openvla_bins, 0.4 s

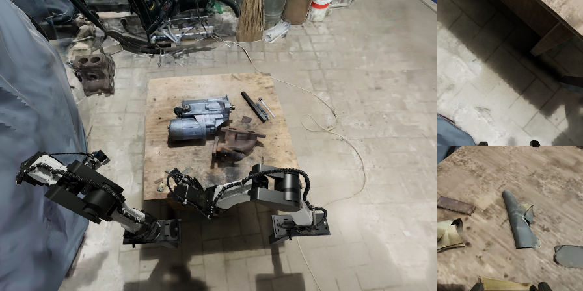R -156 158 922, -55 -21 81, 72 -61 33, 38. L -440 126 849, 28 17 95, 75 58 -32, 29. Camera 900, 1 -49 -87

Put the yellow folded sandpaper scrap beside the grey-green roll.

128 129 129 128 128 128 92 128 128 128 128 128 128 77
